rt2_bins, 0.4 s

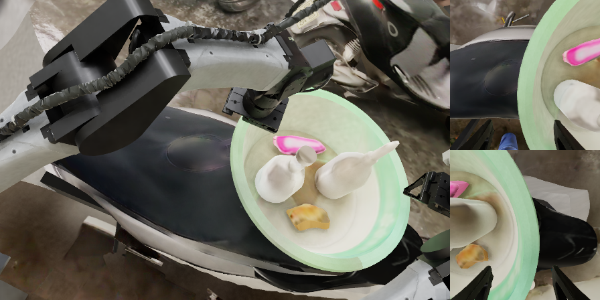R 429 -541 1049, 29 4 -96, 0 -100 -4, 67. L 431 -125 1028, 32 -12 -94, -1 -99 12, 64. Camera -2 1 1570, 52 -16 -84, 29 -89 35

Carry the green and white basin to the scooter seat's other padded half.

0 129 126 114 128 128 128 76 129 126 110 128 128 128 81
